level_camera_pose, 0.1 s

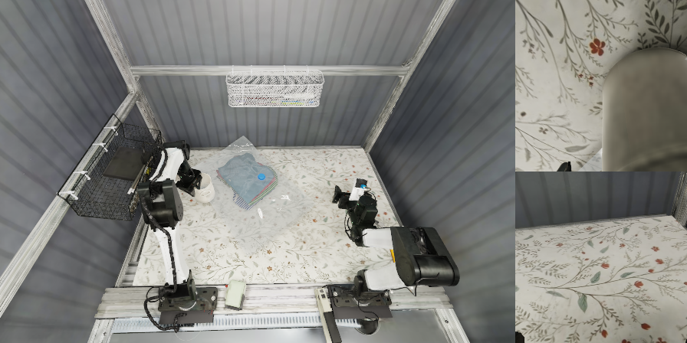R 388 756 506, 11 24 96, 99 3 -12, 95. L -282 788 523, 11 99 -7, 37 3 93, 40. Camera 885, 0 78 63, 100 0 0
R597689377511524596599503488095 L430697381511599493537503593040

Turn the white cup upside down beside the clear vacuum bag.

L430695381511599495538501592040
